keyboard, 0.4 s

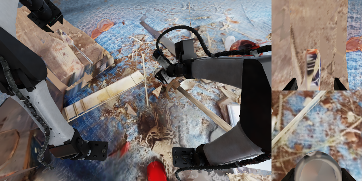R 104 546 317, -40 83 39, 70 0 71, 60. L -368 379 465, -18 92 34, 66 -15 74, 52. Camera 567, -4 93 38, 100 4 0

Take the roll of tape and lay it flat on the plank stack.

R> a4 r54 w1 q1 x40 L> d93 r21 s36 i6 e12 l21
